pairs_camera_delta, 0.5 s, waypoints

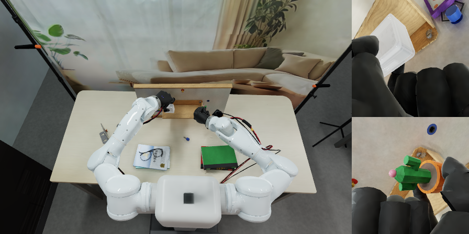R 160 -43 1268, 29 -30 91, 93 33 -18, 39, tips -12 -128 196, -10 -176 193, -20 -127 109, -5 -129 101, 11 -124 92. L -42 -57 1250, 38 54 75, 16 -84 52, 26, tips -24 120 190, -26 154 184, -34 122 110, -15 126 104, -3 128 97. Camera 1277, -2 -52 -85

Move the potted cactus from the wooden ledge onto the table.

R: position x=+140 y=+58 z=+52 rotation rx=+0.4 ry=+2.7 rz=+11.6 grip=-9 thumb thumb_x=+0 thumb_y=+0 thumb_z=+0 index index_x=+0 index_y=+0 index_z=+0 | L: position x=-62 y=+28 z=-49 rotation rx=-8.3 ry=-4.2 rz=-27.2 grip=-16 thumb thumb_x=+0 thumb_y=+0 thumb_z=+0 index index_x=+0 index_y=+0 index_z=+0
